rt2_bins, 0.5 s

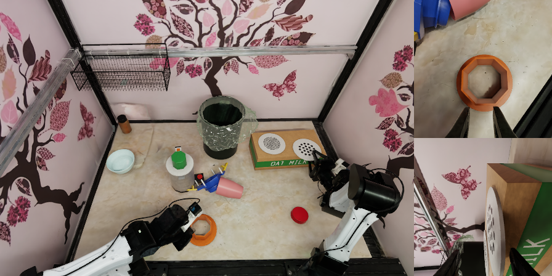R 418 -401 116, 98 17 -6, -5 -2 -100, 55. L 135 127 94, 39 -46 -80, -77 -64 0, 28. Camera -132 62 905, 65 0 -76, -2 -100 -1

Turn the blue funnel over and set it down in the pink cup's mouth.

0 128 128 128 127 129 129 104 128 128 128 128 128 128 177
